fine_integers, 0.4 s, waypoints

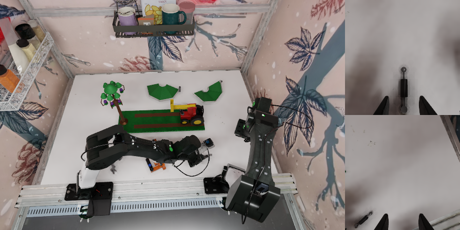R 182 -385 160, 31 -14 -94, -43 -90 -1, 37. L 136 -209 54, 21 -70 -68, -96 -29 0, 37. Camera -193 -48 893, 55 -3 -83, -4 -100 0
18189,-38479,16047,29578,-6701,5216,3664,13601,-20883,5406,20140,-14905,8783,3681

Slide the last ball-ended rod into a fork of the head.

18195,-38466,16047,29583,-6719,5235,3696,13943,-22417,1366,20514,-15097,8396,3718
